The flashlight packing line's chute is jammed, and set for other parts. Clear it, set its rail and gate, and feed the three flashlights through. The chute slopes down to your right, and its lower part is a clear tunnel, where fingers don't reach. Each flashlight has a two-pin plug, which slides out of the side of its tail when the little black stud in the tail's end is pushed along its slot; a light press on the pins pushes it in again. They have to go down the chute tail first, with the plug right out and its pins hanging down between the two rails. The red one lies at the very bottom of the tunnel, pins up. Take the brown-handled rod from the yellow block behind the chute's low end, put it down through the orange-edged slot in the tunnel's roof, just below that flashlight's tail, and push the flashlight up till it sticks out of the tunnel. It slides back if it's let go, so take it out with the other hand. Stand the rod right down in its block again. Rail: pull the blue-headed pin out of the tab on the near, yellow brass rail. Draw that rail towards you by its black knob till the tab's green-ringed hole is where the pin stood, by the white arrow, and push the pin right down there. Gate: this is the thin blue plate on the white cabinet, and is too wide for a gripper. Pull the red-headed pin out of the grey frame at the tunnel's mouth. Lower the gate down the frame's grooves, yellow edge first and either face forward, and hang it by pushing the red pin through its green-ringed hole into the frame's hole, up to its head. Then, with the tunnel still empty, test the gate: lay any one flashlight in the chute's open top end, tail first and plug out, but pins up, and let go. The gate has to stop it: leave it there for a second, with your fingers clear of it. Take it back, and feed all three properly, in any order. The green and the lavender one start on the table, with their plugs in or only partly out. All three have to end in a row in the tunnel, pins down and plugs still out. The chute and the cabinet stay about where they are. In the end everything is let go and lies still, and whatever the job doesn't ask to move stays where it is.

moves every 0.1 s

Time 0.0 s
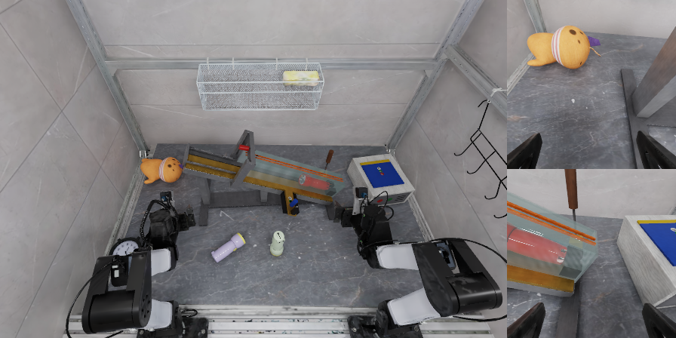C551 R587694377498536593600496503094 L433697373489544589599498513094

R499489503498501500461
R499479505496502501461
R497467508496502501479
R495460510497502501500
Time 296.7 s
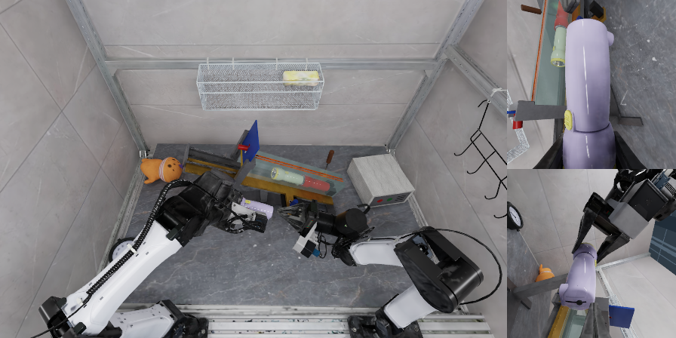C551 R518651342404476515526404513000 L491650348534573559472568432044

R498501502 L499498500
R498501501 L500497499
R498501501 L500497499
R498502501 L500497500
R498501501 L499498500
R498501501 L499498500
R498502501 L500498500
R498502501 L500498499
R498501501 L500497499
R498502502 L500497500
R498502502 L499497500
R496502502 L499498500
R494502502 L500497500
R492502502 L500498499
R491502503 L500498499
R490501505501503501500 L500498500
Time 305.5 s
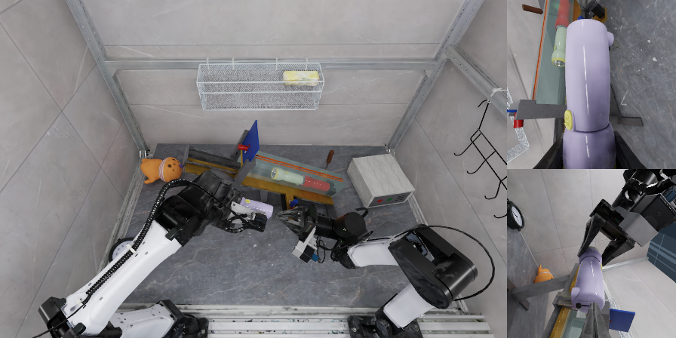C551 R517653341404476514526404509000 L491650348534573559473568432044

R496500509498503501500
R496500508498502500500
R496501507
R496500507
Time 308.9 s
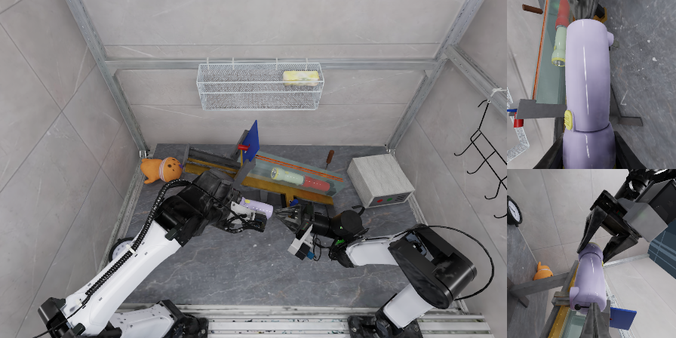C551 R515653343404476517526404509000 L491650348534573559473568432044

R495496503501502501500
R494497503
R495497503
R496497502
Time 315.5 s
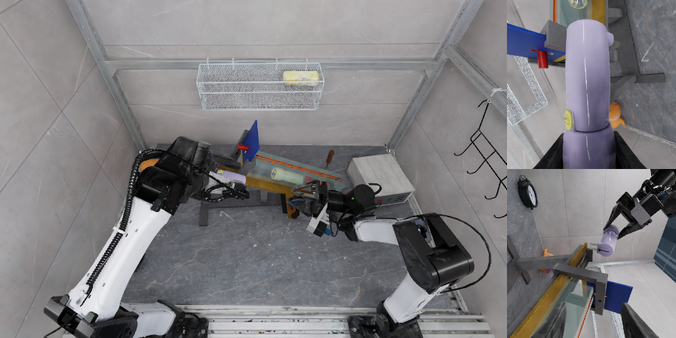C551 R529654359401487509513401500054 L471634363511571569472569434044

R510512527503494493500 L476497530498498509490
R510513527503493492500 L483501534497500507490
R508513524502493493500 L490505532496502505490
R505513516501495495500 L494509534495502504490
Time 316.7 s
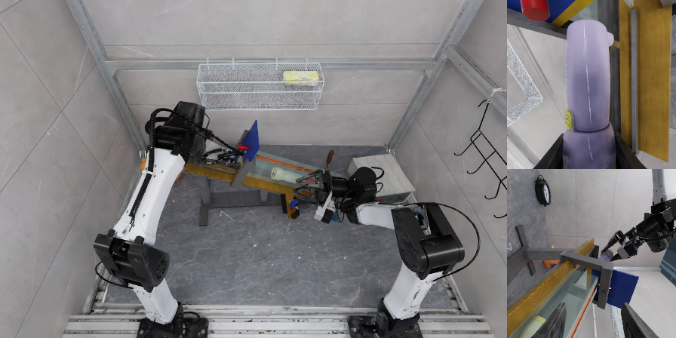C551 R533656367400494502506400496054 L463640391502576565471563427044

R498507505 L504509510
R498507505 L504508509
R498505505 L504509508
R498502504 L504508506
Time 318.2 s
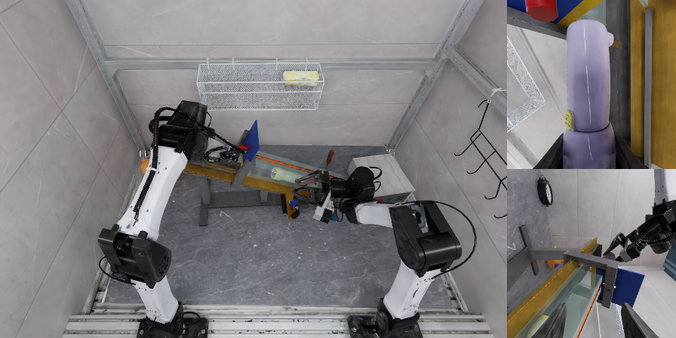C551 R533659367400495502505400498054 L465641394503575566472564429044

R500502497 L501510500497502501490
R500500498 L501508499497502501490
L501508499497502501490
L501508499497501501490
L501508499497501500490
L501508499497501500490
L501508499497501500490
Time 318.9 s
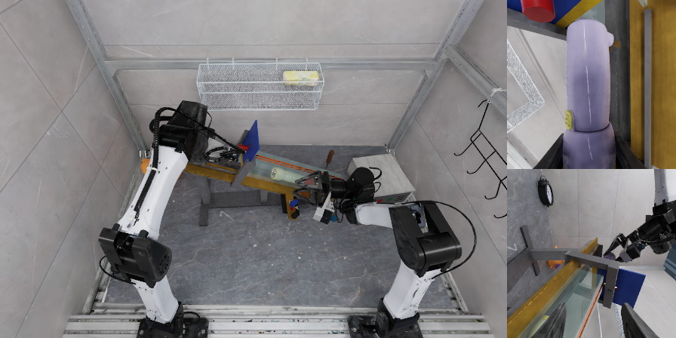C551 R533659367400495502505400498054 L465641394503575566471564429044

L501508499497501500490
L501508499497501500490
L501508499497501501490
L500507499
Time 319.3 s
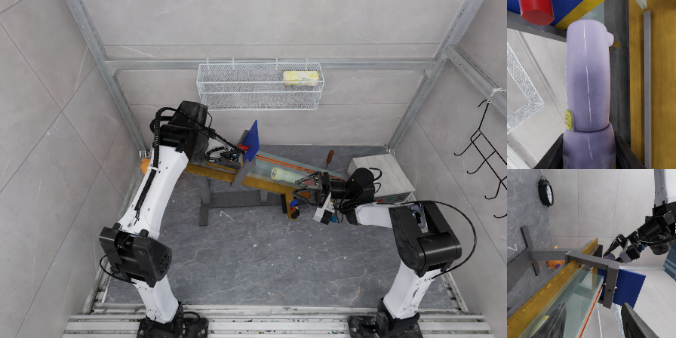C551 R533659367400495502505400498054 L465642395503576565471563428044

L500506498
L500504498
L499503497
L499503497
L500503497
L499503497
L499503497
L499503498
L499503497
L500503497
L499503497
L499505499
L498506500
L497507501
L497508503
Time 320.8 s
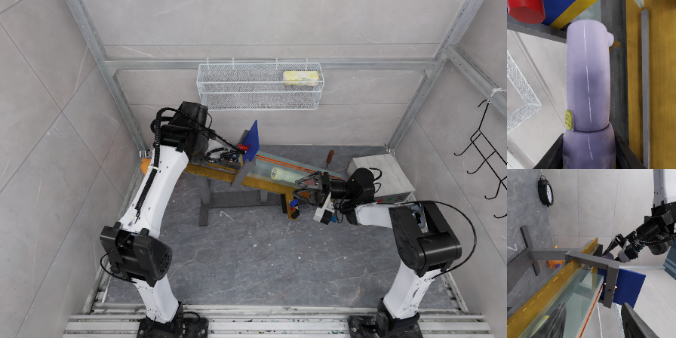C551 R533659367400495502505400498054 L464643395503577564471562427044

L498507503
L499505503
L500503502
hold
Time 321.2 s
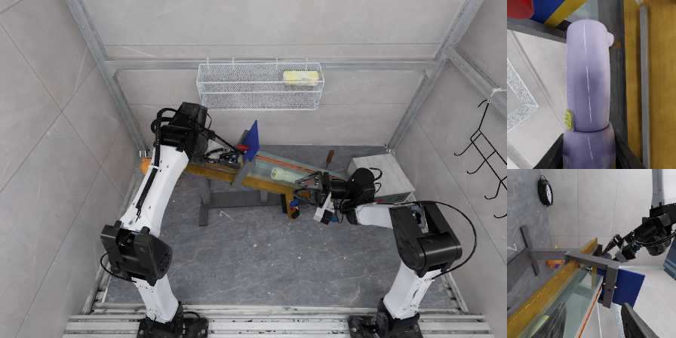C551 R533659367400494502505400498054 L464644395503577564471562427044

hold
hold
hold
hold
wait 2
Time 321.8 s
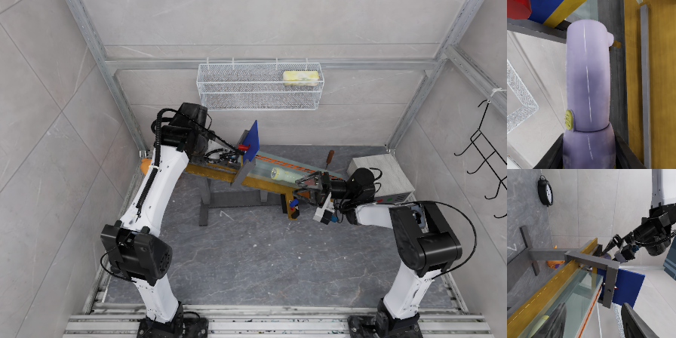C551 R533659367400494502505400498054 L464645395503577564470561427044

hold
L499501500498499500490
L498503500
L498503501
L498501500
L500501499499499500490
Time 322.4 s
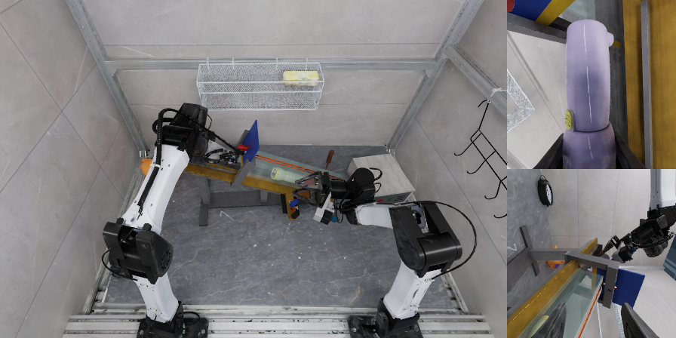C551 R533659367400494502505400498054 L464647396502578563470560426044

L500502500
L501504500498500500490
L501505500
L500504501498499500490
L500503501
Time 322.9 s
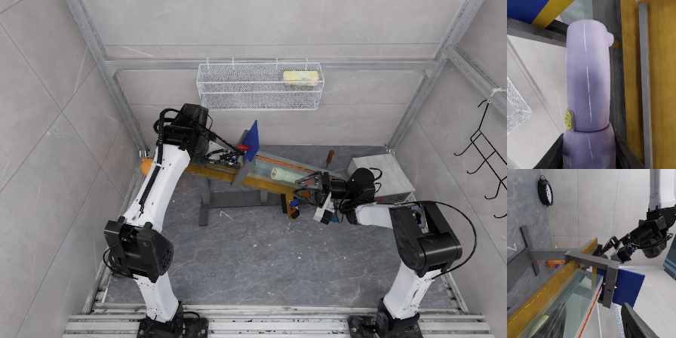C551 R533659367400494502505400498054 L464648396503579561470559425044

L499503500501500501490
L499501498503501501490
L498499498506501502490
L497492496509501502490
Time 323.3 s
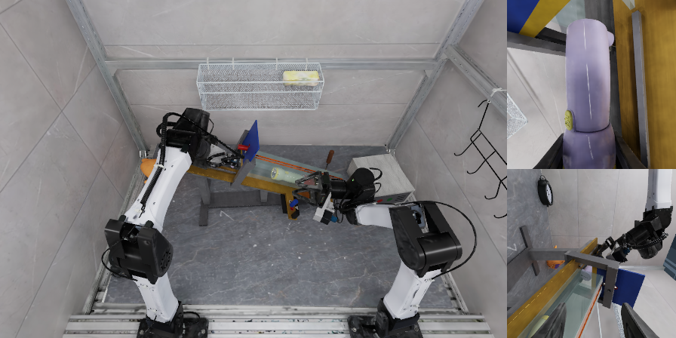C551 R533659367400494502505400498054 L465652397505579561469560426044

L494491495510502504490
L494491495510502506490
L494491496508502505490
L494491497505500505490
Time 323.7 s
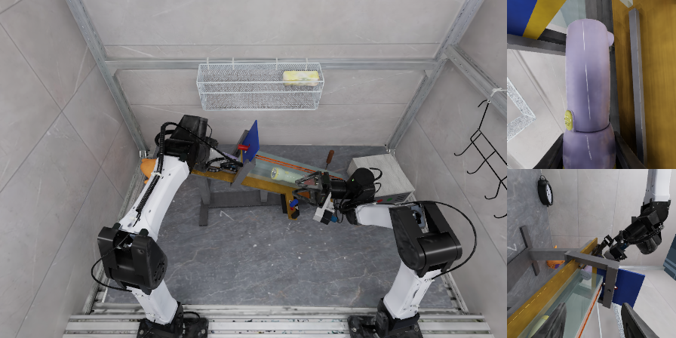C551 R533659367400494502505400498054 L465652396507574567466565432044

L494492497503499504490
L494492496502499504490
L494492496502498504490
L494492496502498503490
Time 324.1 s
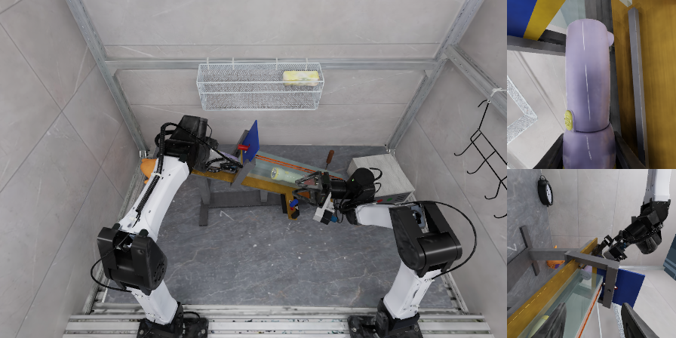C551 R533659367400494502505400498054 L465652396507574567465565433044

L494492496502498503490
L494492496502498503490
L493492496502498503490
L493492496502498503490
L494492496502498503490
L494492496502498503490
L494493496502497503490
L493490495502497503514
L492488494503497504513
L490481487503496504512
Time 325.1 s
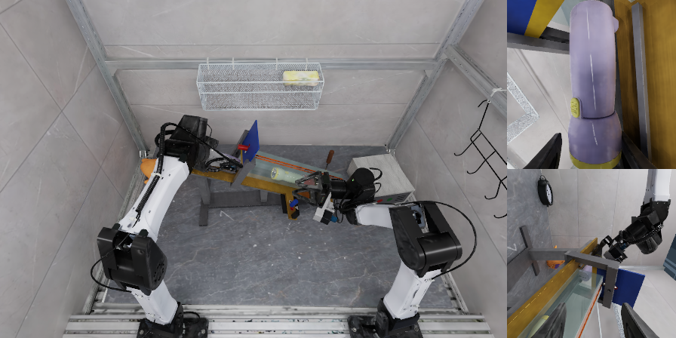C551 R533659367400494502505400498054 L465651397506573568464565433055

L490476480501496504500
L490465466500495502500
L489454456500495501500
L491460452500496501500
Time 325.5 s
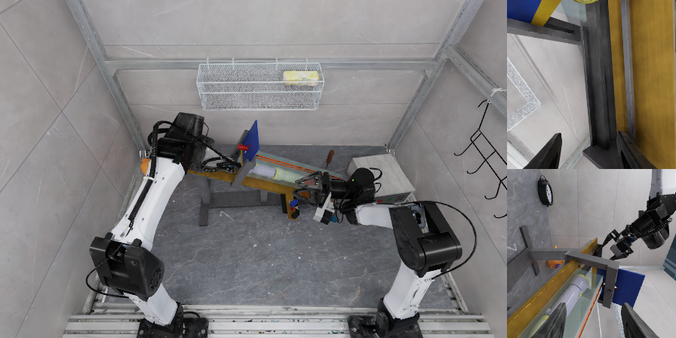C551 R533659367400494502505400498054 L462644391502573569465565432055

L494472453500497501500
L495488458498497501500
L496500466496497502500
L496505472495497502500
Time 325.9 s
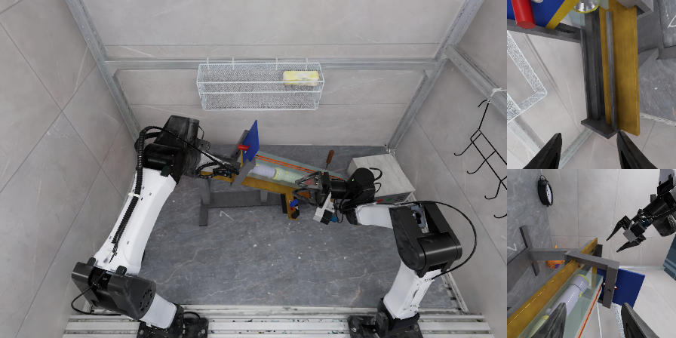C551 R533659367400494502505400498054 L462638381502572570465566433055

L496504477496497502500
L496500479497497501500
L496497482
L496496486
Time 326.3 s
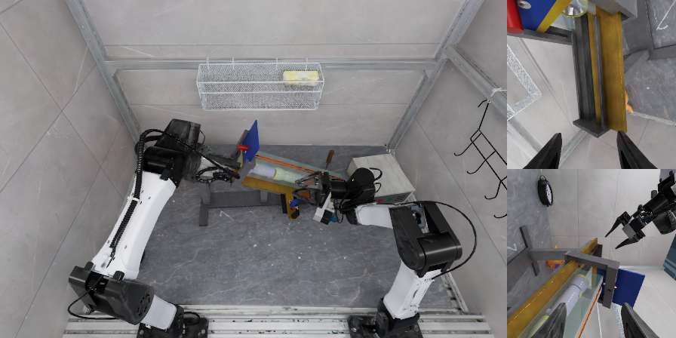C551 R533659367400494502505400498054 L462639378501573568465564431055

L498497490500499500500
L501497493500501500500
L503496496501502500500
L503493498502502499500
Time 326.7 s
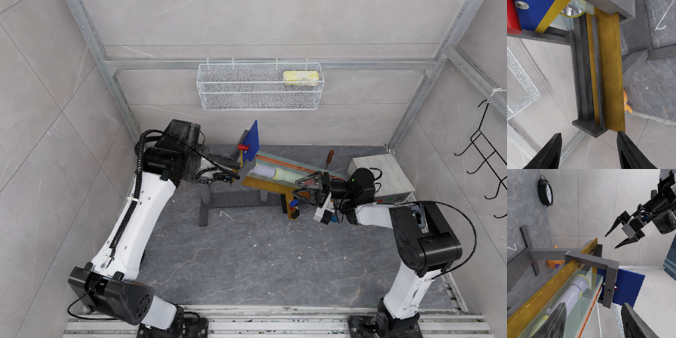C551 R533659367400494502505400498054 L462639378501573568465564431055

L503493498
L502494497
L502495496
L501495496
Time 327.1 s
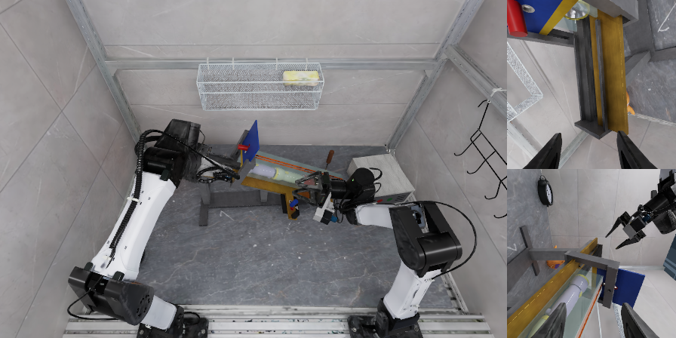C551 R533659367400494502505400498054 L462639378502573568465565432055

L501495496
L500495496
L500495496
L500495496
L500495496
L501496496
L500496496
L500496496
L500496496
L500496496
L500496496
L500496496
L500496496
L500497497
L499499498
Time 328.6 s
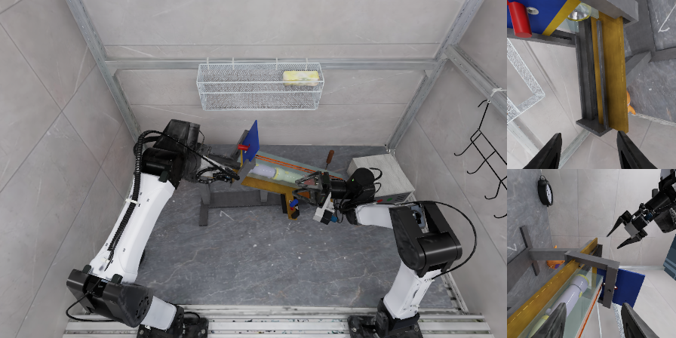C551 R533659367400494502505400498054 L462638377503572569465565433055

hold
hold
hold
hold
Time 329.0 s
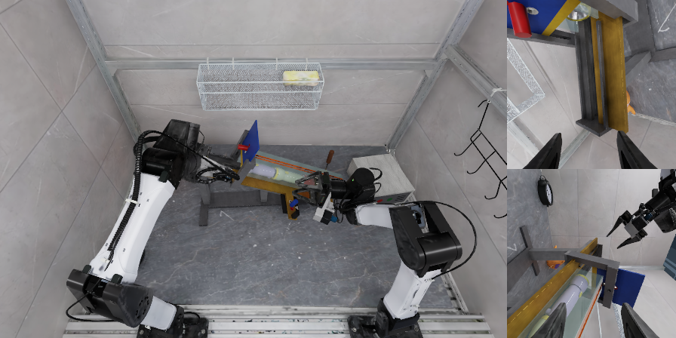C551 R533659367400494502505400498054 L462638377503572569465565433055

done
